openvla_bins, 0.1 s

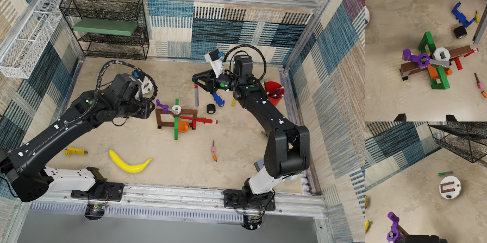R 55 -169 864, -89 -22 41, 46 -55 70, 26. L -123 -55 791, 40 -10 91, 91 18 -37, 33. Camera 946, 2 -49 -87

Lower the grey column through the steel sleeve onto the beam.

123 131 126 135 122 123 0 128 128 128 128 128 128 94
